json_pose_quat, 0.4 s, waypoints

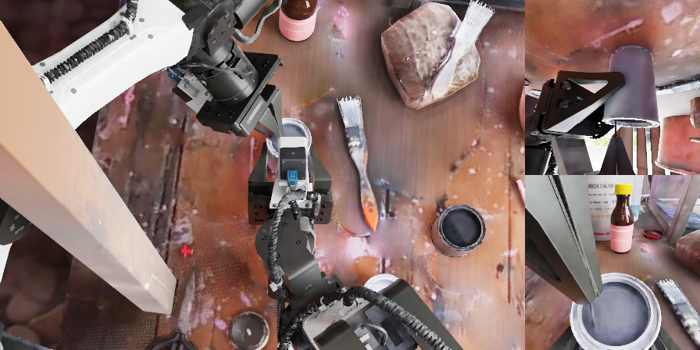R 369 40 46, 92 33 -22, 34 -94 0, 54. L 365 58 106, -18 -59 -79, 98 -19 -9, 0. Camera 68 -33 980, 27 10 -96, 34 -94 0
{"right": {"position": [0.369, 0.040, 0.046], "rotation": [0.108, -0.769, -0.137, -0.614], "gripper": 0.054}, "left": {"position": [0.365, 0.058, 0.106], "rotation": [0.173, 0.720, 0.613, -0.274], "gripper": 0.000}}

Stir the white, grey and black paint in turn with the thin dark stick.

{"right": {"position": [0.369, 0.040, 0.047], "rotation": [0.110, -0.768, -0.138, -0.616], "gripper": 0.043}, "left": {"position": [0.392, 0.042, 0.110], "rotation": [0.233, 0.738, 0.587, -0.238]}}
